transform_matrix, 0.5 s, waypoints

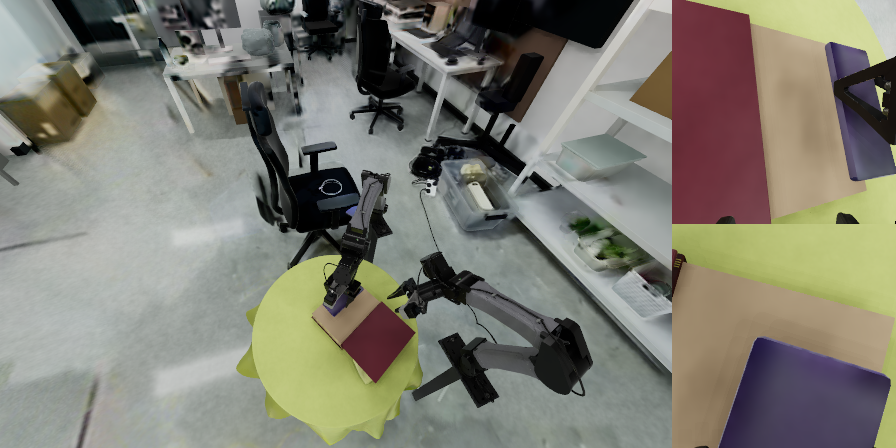R 336 16 105, 36 28 -89, 63 -78 1, 69. L 175 115 156, 76 -20 -61, 23 -80 55, 47. Camera 476 373 985, -22 -60 -77, -94 35 0
right matrix: 0.688 0.629 0.360 0.336 0.565 -0.777 0.278 0.016 0.455 0.013 -0.891 0.105; gripper: 0.069
left matrix: 0.606 0.228 0.762 0.175 0.559 -0.804 -0.203 0.115 0.566 0.549 -0.615 0.156; gripper: 0.047

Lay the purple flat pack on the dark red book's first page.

right matrix: 0.629 0.686 0.365 0.340 0.580 -0.727 0.367 0.046 0.517 -0.020 -0.856 0.074; gripper: 0.043
left matrix: 0.606 0.228 0.762 0.175 0.558 -0.805 -0.202 0.115 0.567 0.548 -0.615 0.155; gripper: 0.048
